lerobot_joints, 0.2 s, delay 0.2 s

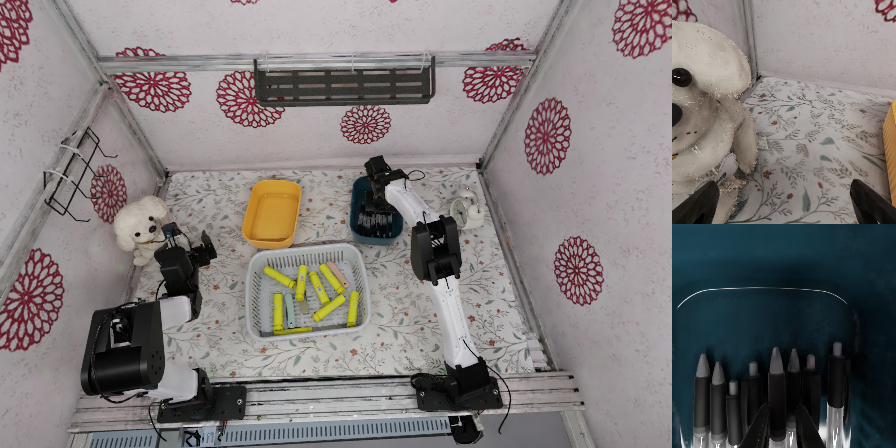R joints 16 148 131 -54 8 22, 554 -175 26, 34 -6 -94, -13 -99 1, 18. L joints 7 87 26 45 -9 -4, 395 383 130, 91 27 -30, 29 -96 1, 92. Camera -113 1 951, 55 -3 -83, -4 -100 1
{"right_j1.pos": 16.5, "right_j2.pos": 147.7, "right_j3.pos": 130.8, "right_j4.pos": -54.1, "right_j5.pos": 7.6, "right_j6.pos": 22.0, "right_grip.pos": 20, "left_j1.pos": 7.1, "left_j2.pos": 87.3, "left_j3.pos": 25.9, "left_j4.pos": 45.4, "left_j5.pos": -9.0, "left_j6.pos": -3.7, "left_grip.pos": 100}

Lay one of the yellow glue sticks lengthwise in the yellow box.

{"right_j1.pos": 16.6, "right_j2.pos": 144.9, "right_j3.pos": 139.5, "right_j4.pos": -66.1, "right_j5.pos": 7.8, "right_j6.pos": 21.6, "right_grip.pos": 18, "left_j1.pos": -7.0, "left_j2.pos": 77.0, "left_j3.pos": 29.3, "left_j4.pos": 11.2, "left_j5.pos": -25.7, "left_j6.pos": -18.4, "left_grip.pos": 90}
